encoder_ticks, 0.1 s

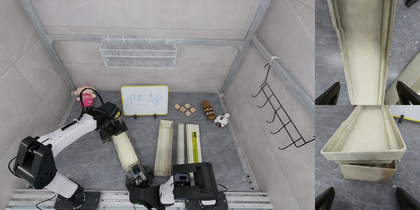R joints 91 107 29 37 50 32, 123 41 32, 76 49 -42, 55 -84 2, 92. L joints -27 90 69 -55 5 -55, 289 144 120, 16 -19 -97, 44 -87 24, 93. Camera -119 -53 869, 64 -2 -77, 0 -100 2
3083,3262,2375,2474,2623,2413,92,1745,3069,2828,1422,2103,1427,93

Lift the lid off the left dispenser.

3075,3264,2387,2477,2621,2412,93,1743,3072,2821,1432,2106,1419,93
